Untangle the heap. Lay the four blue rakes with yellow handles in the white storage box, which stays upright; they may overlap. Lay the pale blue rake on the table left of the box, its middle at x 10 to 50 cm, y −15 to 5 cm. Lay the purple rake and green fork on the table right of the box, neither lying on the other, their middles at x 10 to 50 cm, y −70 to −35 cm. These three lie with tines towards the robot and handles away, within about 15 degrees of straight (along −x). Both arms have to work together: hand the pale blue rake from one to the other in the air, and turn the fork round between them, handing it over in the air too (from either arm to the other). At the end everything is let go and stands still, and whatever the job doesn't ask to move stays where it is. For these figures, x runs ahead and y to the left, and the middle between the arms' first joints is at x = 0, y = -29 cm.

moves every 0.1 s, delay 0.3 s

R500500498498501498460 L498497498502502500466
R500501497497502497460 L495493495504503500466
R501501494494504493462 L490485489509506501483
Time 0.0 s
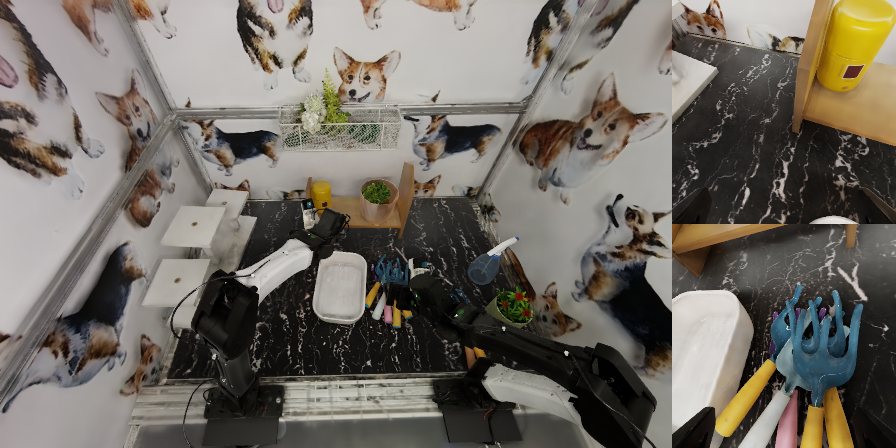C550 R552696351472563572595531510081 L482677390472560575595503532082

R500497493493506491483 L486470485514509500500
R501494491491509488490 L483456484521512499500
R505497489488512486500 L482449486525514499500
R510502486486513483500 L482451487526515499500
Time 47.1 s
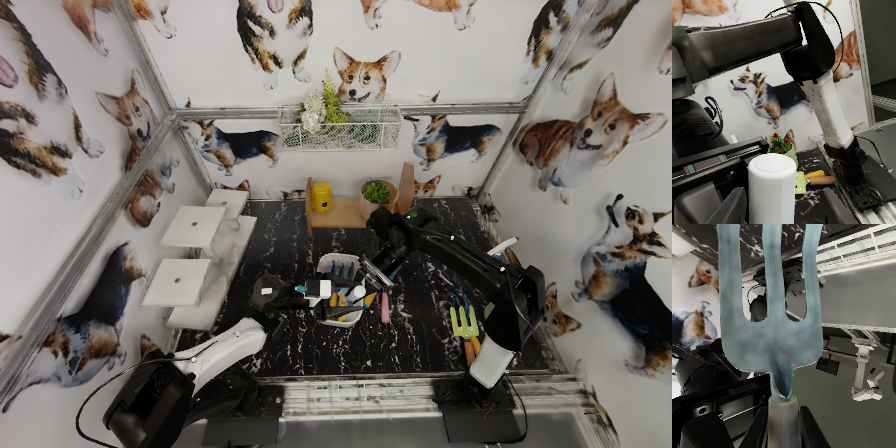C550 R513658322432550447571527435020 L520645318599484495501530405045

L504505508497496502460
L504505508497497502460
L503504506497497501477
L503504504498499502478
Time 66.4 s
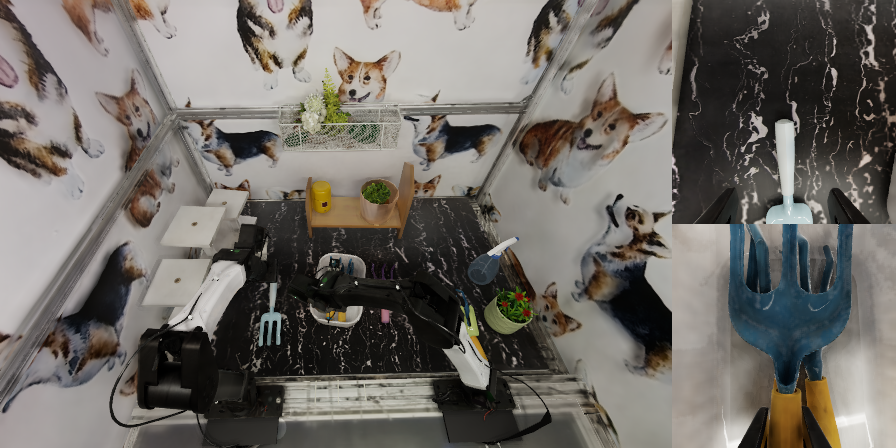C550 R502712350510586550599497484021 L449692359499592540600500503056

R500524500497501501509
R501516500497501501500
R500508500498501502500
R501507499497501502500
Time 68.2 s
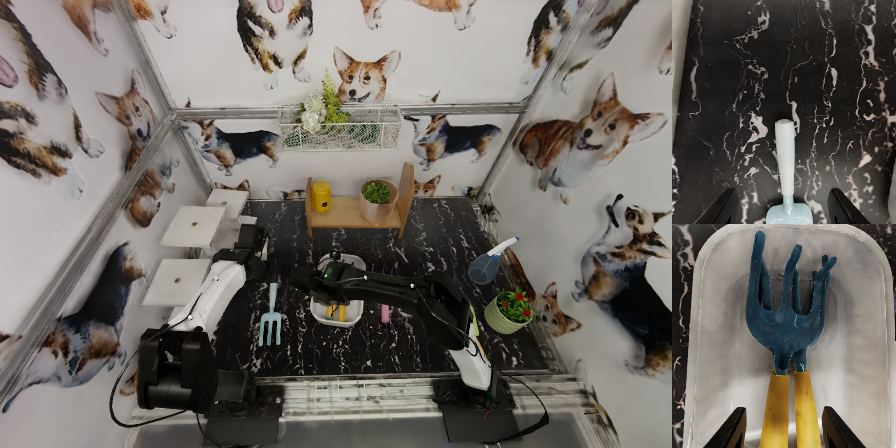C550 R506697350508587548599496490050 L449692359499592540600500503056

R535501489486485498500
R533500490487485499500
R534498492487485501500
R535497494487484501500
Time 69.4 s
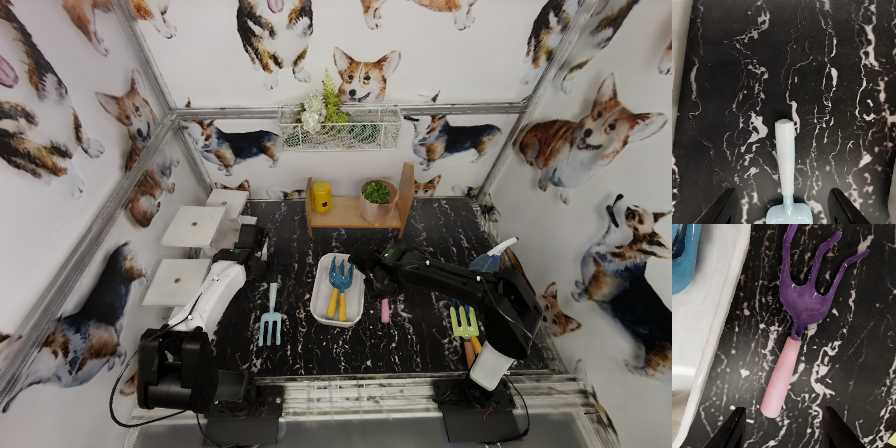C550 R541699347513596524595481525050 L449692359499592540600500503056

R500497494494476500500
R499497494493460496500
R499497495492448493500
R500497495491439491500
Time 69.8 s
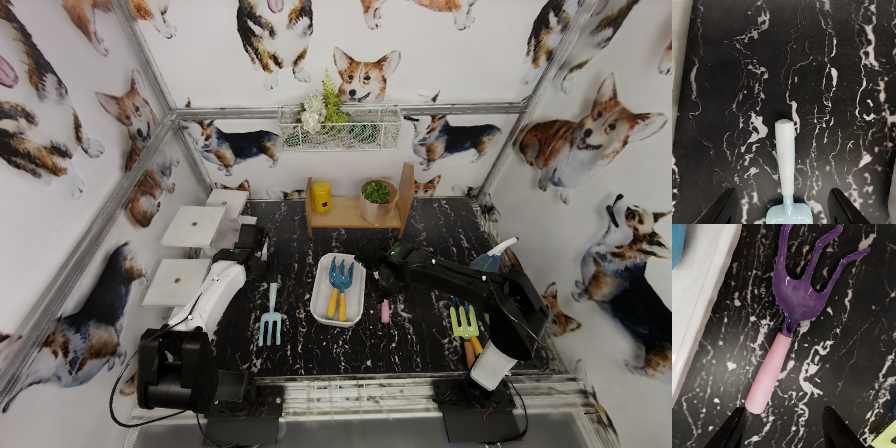C550 R544699347512597522591480537050 L449692359499592540600500503056

R500497495491434490500
R500497495490432489500
R500497495490431489500
R499496495490431489500
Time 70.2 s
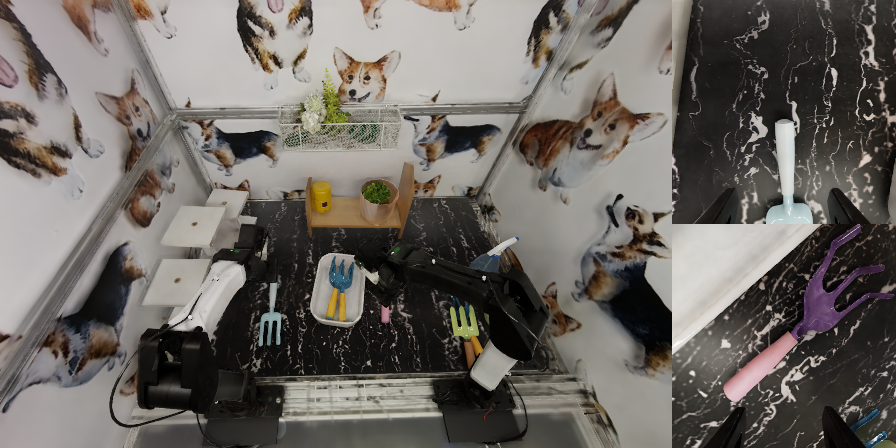C550 R544699347512597522557475578050 L449692359499592540600500503056

R499496495490430489500
R499497495490430489500
R499496495490430489500
R499496495490430489500
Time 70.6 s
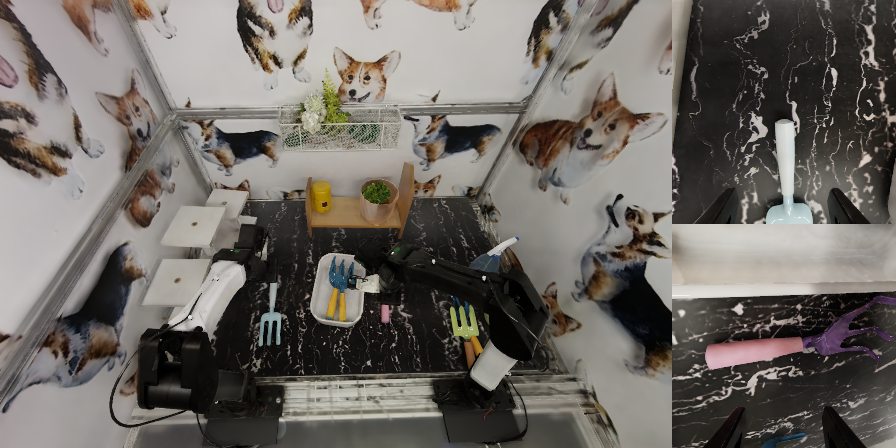C550 R544699347512597522493479598050 L449692359499592540600500503056

R499496495490430489500
R499496495491438491500
R500496495492447493500
R500499495494465497500
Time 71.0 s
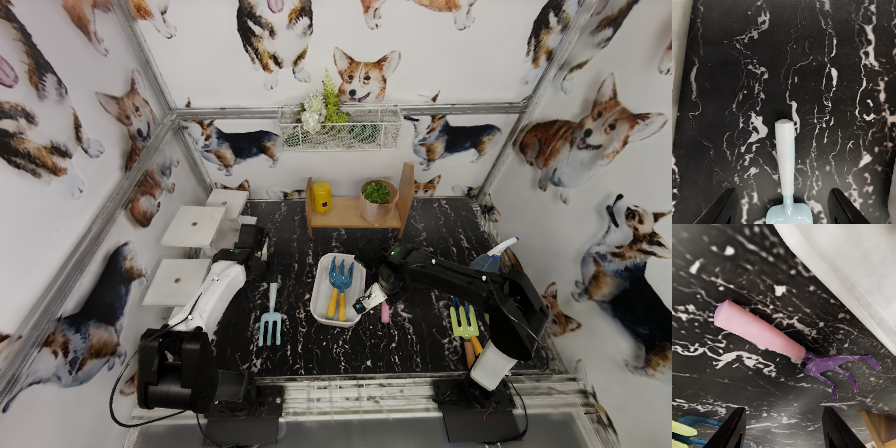C550 R544699347513597522432493573050 L449692359499592540600500503056

R500502495495479500500
R500505495496489502500
R500507495497495503500
R500505495497497504500
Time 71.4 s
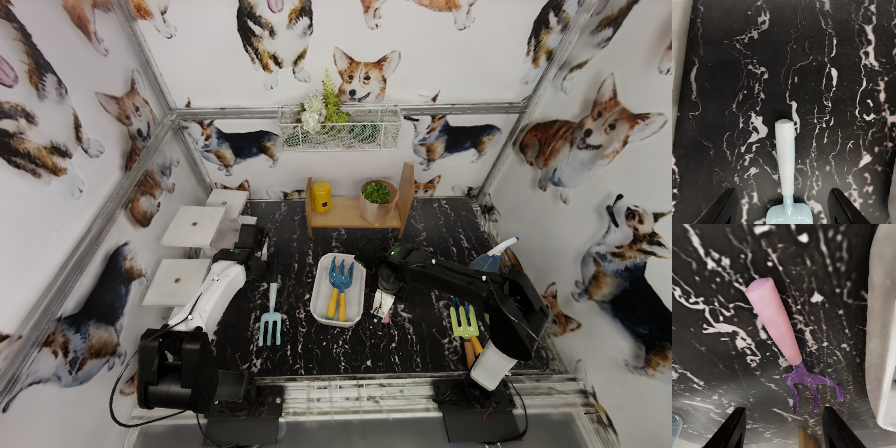C550 R544700347512597522408503539050 L449692359499592540600500503056

R500505495497499504500
R499506496497499504500
R499505495497500504500
R500503495497500504500
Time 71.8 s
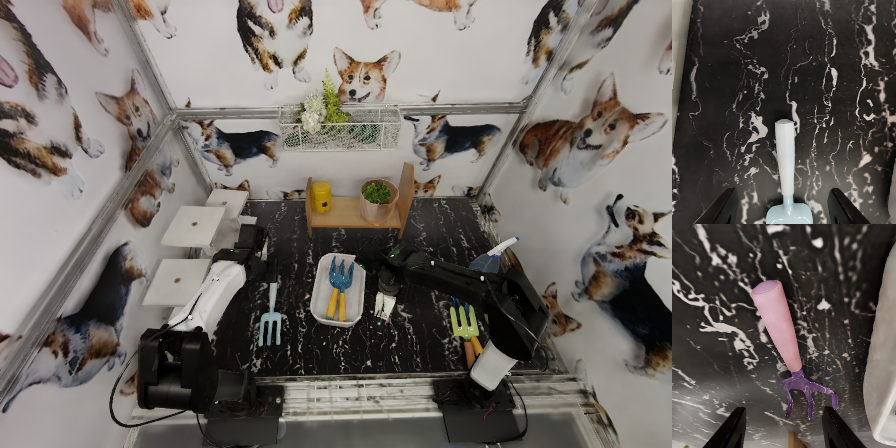C550 R544702347512597522406504535050 L449692359499592540600500503056

R500502495496500504500
R500501494496500504500
R500501494496500503500
R501501494496500503500
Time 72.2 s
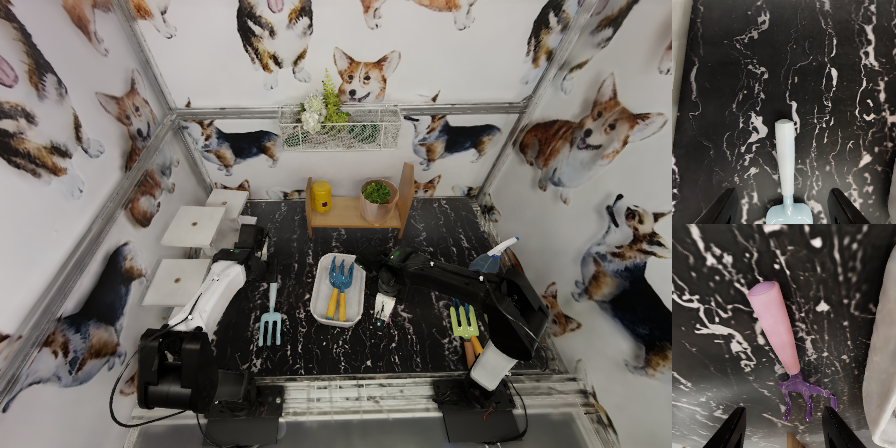C550 R544702347511597523406503535050 L449692359499592540600500503056

R501501494496500503500
R501501494496500503500
R501501494496500503500
R500501494496500503500
R500501494496500503500
R500500495497500503500
R500499496498500502500
R500499496
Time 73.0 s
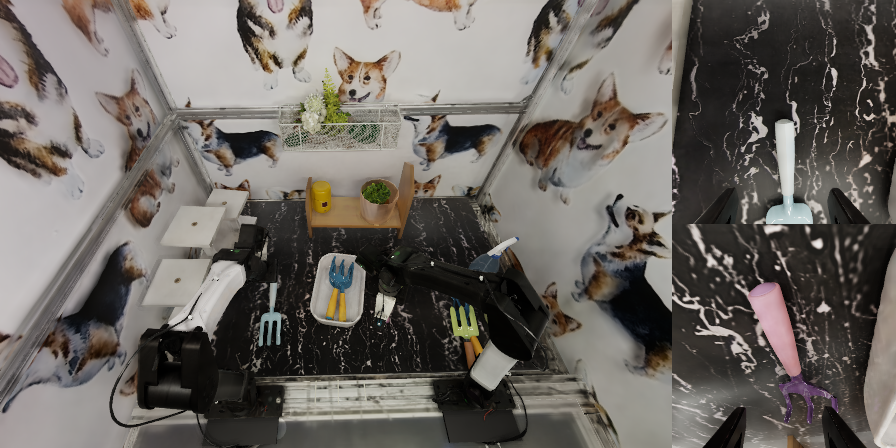C550 R544703347511597521406503535050 L449692359499592540600500503056

R499499496
R500499496
R500499497
R499498497
R499498497
R499498497
R499498497
R499498497
R499498497
R499498497
R500498498
R500499498
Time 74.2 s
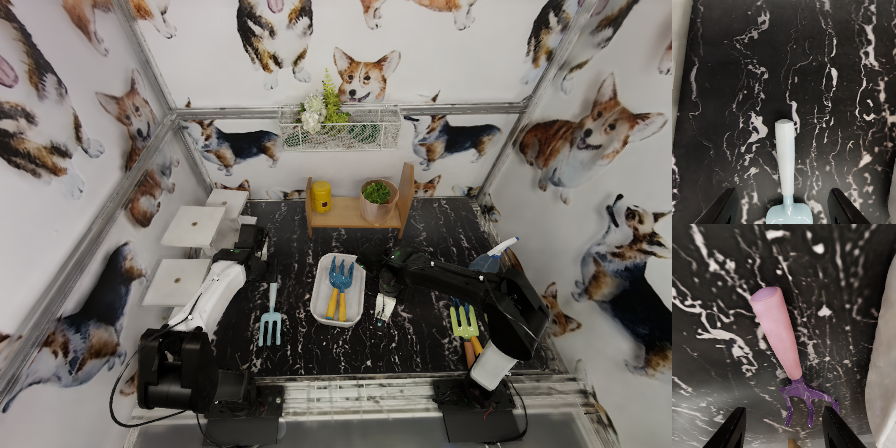C550 R544703346510597520406503535050 L449692359499592540600500503056

hold
hold
hold
R500507503500500501494
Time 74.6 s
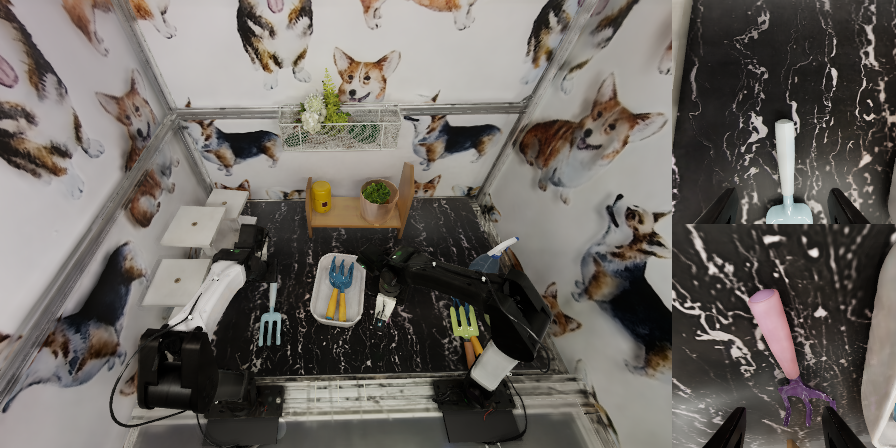C550 R543703346509598520406501535050 L449692359499592540600500503056

R498513507500500502494
R499524509500501502495
R498534510
R499541507
R499543504499499500500
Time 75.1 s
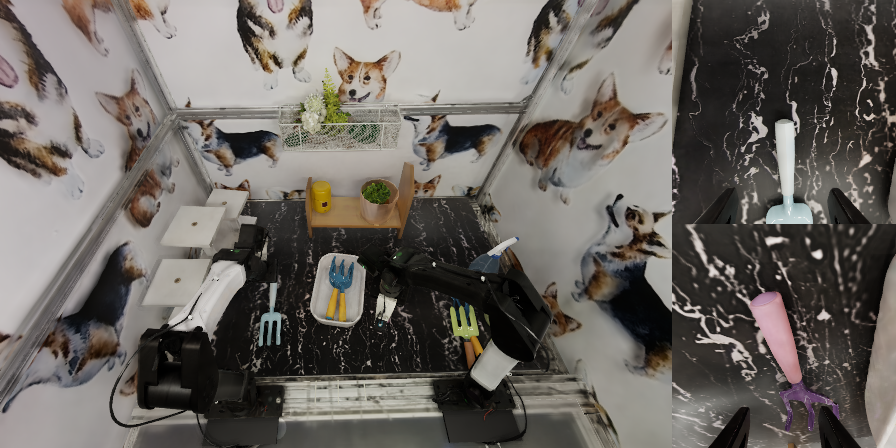C550 R544705347508598520407500536045 L449692359499592540600500503056

R496535505
R495529506
R495523506500500501500
R496521504
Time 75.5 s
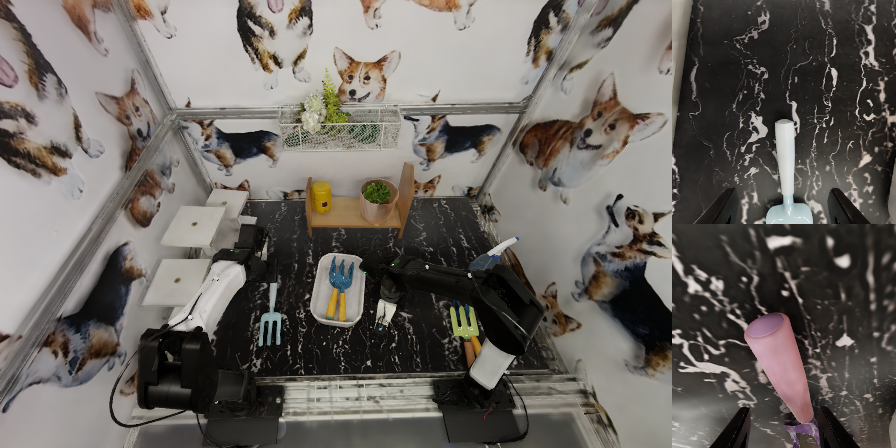C550 R546716346509598518407502536045 L449692359499592540600500503056

R497518503
R499515502
R500512501499500500460
R499510501499500499460
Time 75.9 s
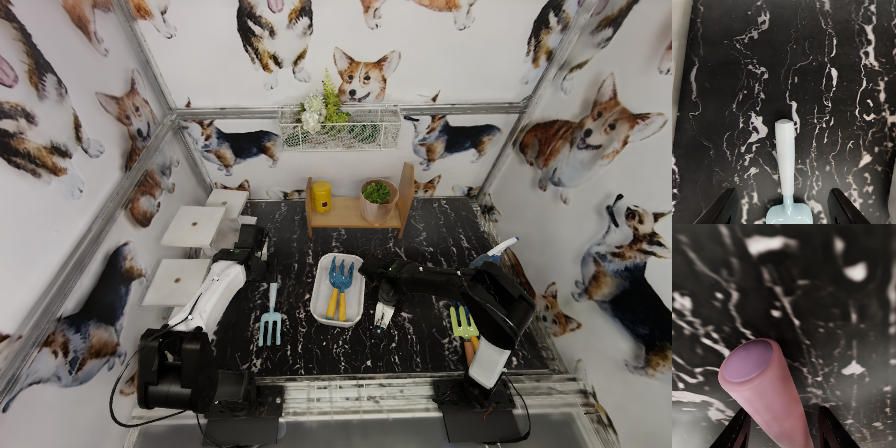C550 R545721347508598518407501536044 L449692359499592540600500503056

R501510500499500498475
R502510499499500498480
R502510499499500498480
R502510499499500498480
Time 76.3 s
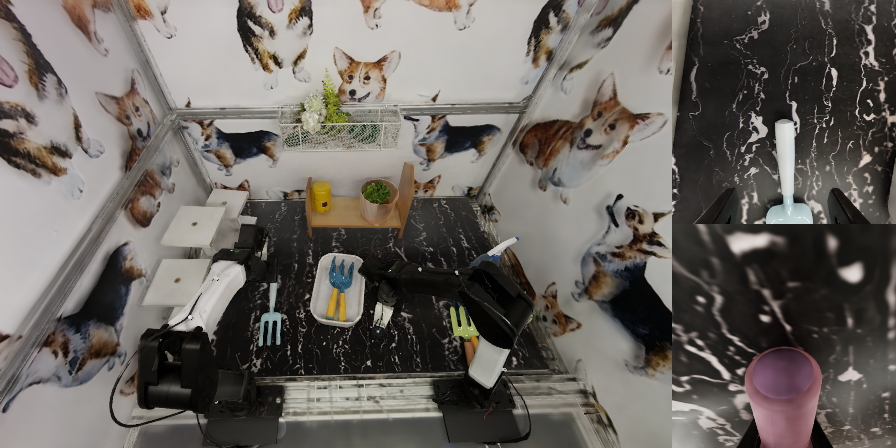C550 R544722347507598519407499536022 L449692359499592540600500503056

R502510499
R502510499
R502505499
R502501499
R502491499
R503482499
R503468500
R500455503
R499444505
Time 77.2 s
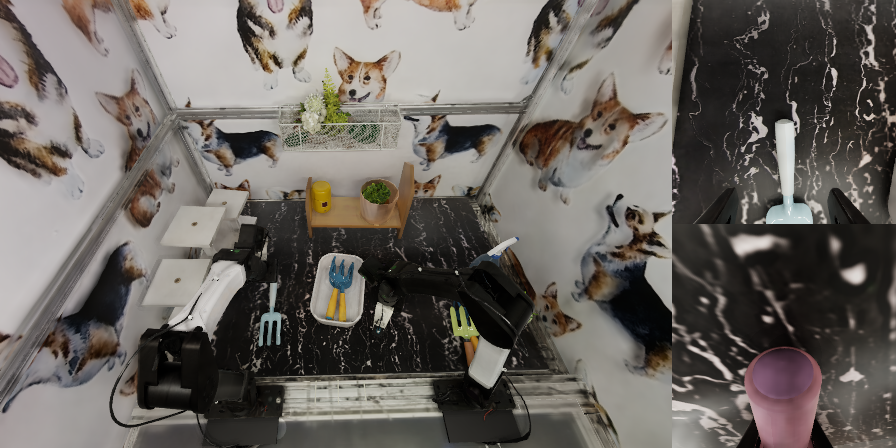C550 R545721346508598517407501535022 L449692359499592540600500503056

R501440502
R504450499
R505461497498500497490
R506478496497501497490
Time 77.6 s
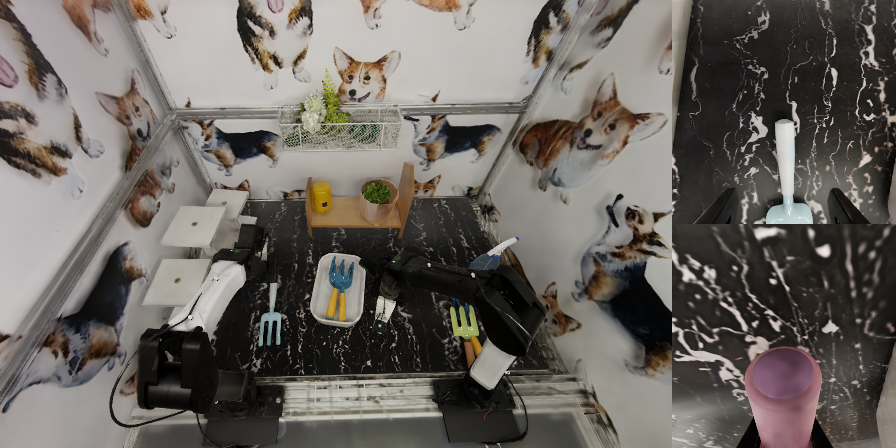C550 R544706348506598519407499536022 L449692359499592540600500503056

R505489497498501497490
R503494499
R501494502
R500494503
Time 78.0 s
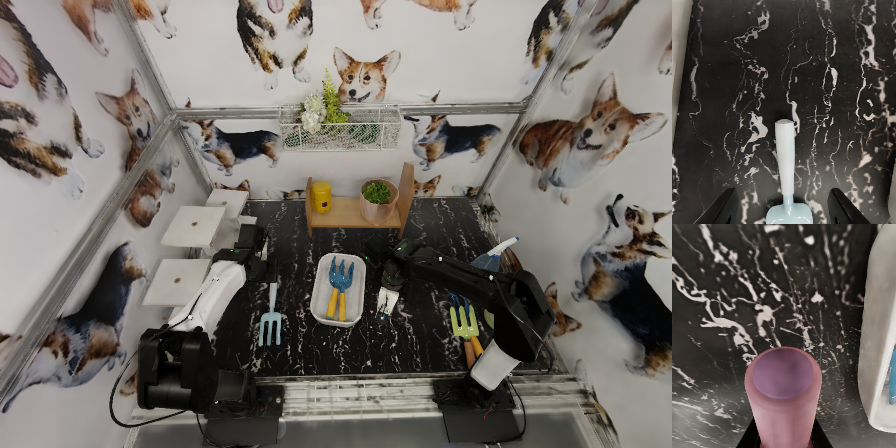C550 R545698347508598518407501536022 L449692359499592540600500503056

R499494504
R498494504
R498494504
R498494504
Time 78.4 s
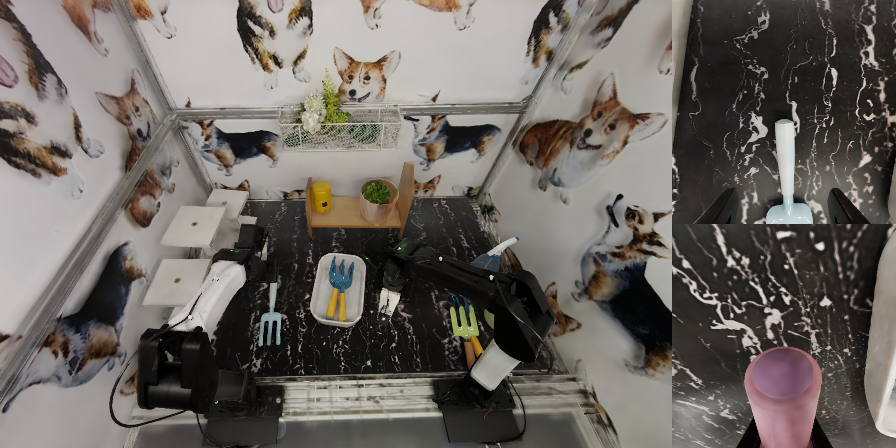C550 R546698346509598516407502536022 L449692359499592540600500503056

R498494504
R498494505
R498494504
R499496504
R500498503
R500498503
R500498503
R500498503
